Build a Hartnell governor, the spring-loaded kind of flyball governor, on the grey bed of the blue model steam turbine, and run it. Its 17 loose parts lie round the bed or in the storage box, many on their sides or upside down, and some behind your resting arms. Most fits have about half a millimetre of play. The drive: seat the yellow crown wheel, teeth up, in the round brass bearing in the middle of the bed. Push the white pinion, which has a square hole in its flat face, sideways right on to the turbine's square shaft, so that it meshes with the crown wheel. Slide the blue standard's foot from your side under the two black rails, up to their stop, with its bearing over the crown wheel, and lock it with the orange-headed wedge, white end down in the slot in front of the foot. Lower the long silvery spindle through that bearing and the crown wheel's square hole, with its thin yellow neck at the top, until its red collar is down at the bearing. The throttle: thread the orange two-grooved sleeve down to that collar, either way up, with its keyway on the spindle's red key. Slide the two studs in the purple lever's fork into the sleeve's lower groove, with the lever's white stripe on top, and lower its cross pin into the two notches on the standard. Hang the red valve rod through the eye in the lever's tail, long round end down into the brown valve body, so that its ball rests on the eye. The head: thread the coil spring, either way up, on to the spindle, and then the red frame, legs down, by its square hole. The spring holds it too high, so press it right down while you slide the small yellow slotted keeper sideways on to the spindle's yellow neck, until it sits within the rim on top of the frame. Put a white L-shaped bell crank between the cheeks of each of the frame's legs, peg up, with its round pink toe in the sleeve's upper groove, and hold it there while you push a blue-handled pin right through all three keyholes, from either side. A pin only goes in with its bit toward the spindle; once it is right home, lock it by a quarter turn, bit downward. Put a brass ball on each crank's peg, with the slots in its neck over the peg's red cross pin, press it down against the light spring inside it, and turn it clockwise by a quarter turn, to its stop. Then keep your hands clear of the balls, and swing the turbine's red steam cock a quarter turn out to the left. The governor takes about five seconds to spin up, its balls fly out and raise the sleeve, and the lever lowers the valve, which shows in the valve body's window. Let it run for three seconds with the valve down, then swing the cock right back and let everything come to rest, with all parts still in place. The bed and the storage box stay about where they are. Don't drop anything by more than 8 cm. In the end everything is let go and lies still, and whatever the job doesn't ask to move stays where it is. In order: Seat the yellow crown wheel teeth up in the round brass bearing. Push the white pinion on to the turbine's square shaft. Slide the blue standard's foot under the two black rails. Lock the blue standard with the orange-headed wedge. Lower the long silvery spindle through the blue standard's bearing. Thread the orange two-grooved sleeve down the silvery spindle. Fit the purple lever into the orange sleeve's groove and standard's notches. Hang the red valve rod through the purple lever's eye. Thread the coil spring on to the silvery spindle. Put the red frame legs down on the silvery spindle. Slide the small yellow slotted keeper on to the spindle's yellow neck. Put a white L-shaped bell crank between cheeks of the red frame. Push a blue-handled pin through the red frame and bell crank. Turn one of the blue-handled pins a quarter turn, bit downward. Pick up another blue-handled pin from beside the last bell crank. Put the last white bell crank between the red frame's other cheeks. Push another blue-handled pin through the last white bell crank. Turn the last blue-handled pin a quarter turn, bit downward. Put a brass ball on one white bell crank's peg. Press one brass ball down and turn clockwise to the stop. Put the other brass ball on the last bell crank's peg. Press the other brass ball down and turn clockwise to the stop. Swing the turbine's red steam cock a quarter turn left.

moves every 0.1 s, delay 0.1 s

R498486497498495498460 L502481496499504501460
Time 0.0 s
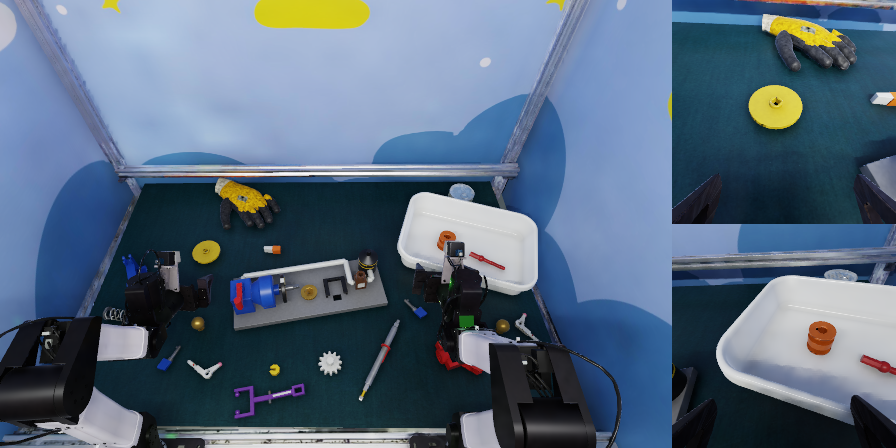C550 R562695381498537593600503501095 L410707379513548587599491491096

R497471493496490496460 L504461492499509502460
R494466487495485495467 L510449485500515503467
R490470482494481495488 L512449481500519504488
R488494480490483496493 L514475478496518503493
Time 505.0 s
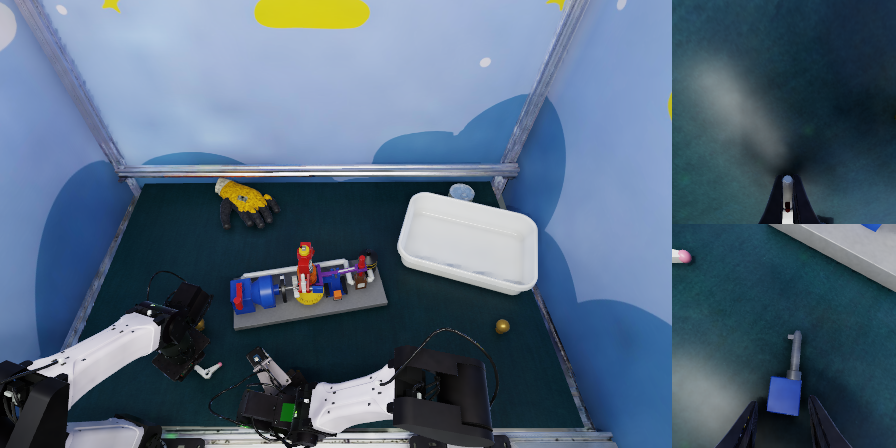C550 R470717317470577556578487561035 L418719327493600506554498584007

R500499503496510497500
R503504503496510495500
R505507502497508495500
R504506501498505497500
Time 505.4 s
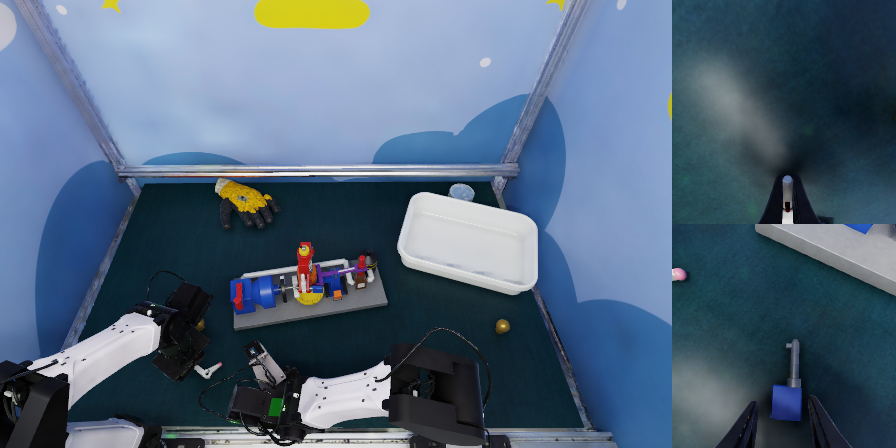C550 R468715318475579555583488555035 L418719327493600506554498584007

R504505500499503498500
R502505501499503499500
R502505501
R502504500
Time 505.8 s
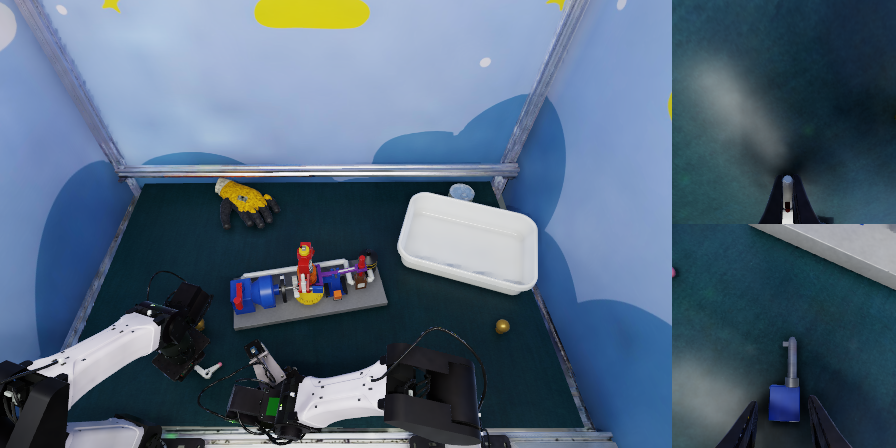C550 R469716318477580555584488553035 L418719327493600506554498584007

R502504500
R502503500
R502503500
hold
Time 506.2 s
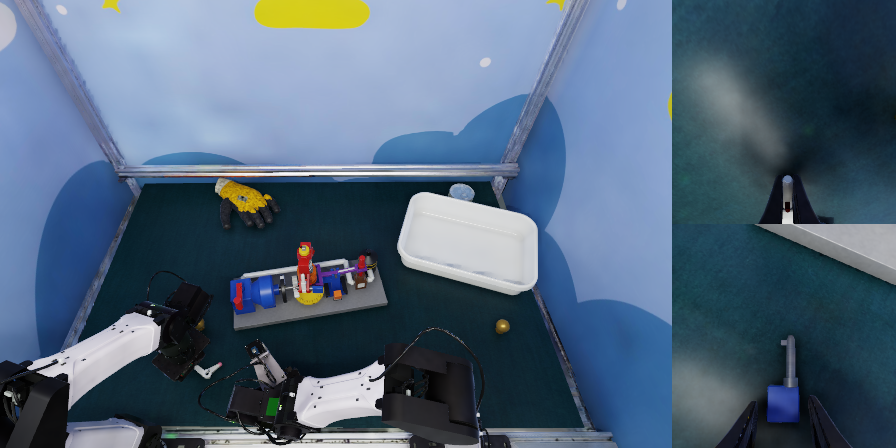C550 R469717318478580555584487552035 L418719327493600506554498584007

hold
hold
hold
hold
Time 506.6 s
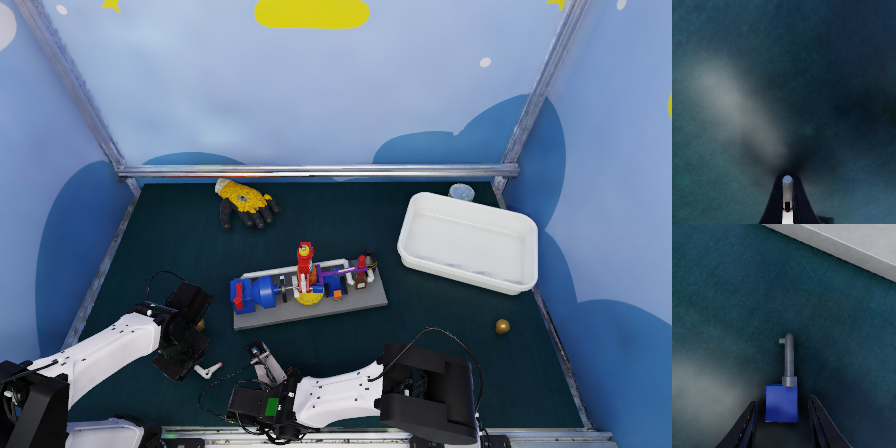C550 R469717318479581555585487552035 L418719327493600506554498584007

hold
R499499500500499500464
R499499500500499500464
R499499500500499500478
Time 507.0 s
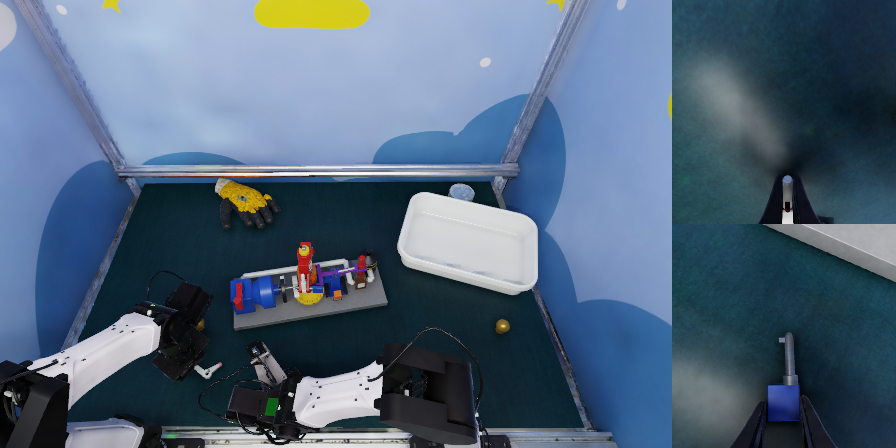C550 R470717318479581555585487552023 L418719327493600506554498584007

R499499500500500500477
R499499500500500500477
hold
hold
hold
